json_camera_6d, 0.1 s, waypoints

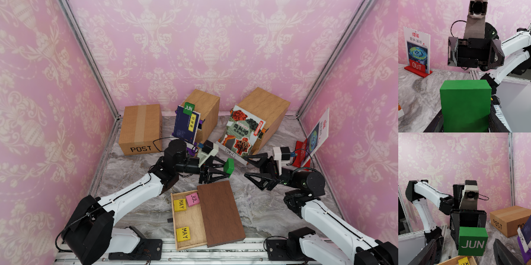R 159 112 631, -96 -28 -8, 13 -65 75, 64. L 92 131 674, 99 12 0, -7 61 -79, 46. Camera 885, 0 -63 -77
{"right": {"position": [0.159, 0.112, 0.631], "rotation": [0.256, -0.706, -0.660, 0.129, -0.652, 0.747], "gripper": 0.064}, "left": {"position": [0.092, 0.131, 0.674], "rotation": [0.096, -0.787, -0.610, -0.074, 0.605, -0.793], "gripper": 0.046}}

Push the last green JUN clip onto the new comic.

{"right": {"position": [0.158, 0.112, 0.644], "rotation": [0.253, -0.733, -0.632, 0.143, -0.617, 0.773], "gripper": 0.065}, "left": {"position": [0.095, 0.123, 0.663], "rotation": [0.027, -0.778, -0.628, -0.134, 0.619, -0.773], "gripper": 0.000}}
